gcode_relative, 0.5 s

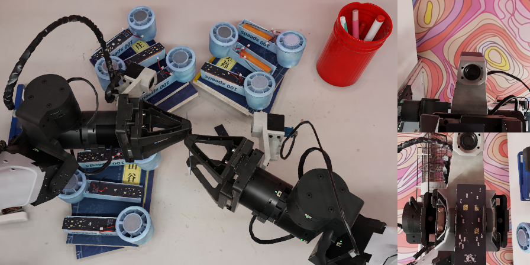R 211 -5 211, 54 84 -1, -1 -1 -100, 73. L 253 13 204, 1 -100 -2, 4 -2 100, 19. Camera -2 -3 711, 44 -2 -90, -2 -100 1

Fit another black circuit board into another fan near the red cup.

T1 G91 G1 X-4.8 Y3.3 Z2.8 A0.0 B0.0 C0.0 S73.6
T2 G91 G1 X0.0 Y0.1 Z0.4 A0.0 B-0.2 C0.0 S0.0
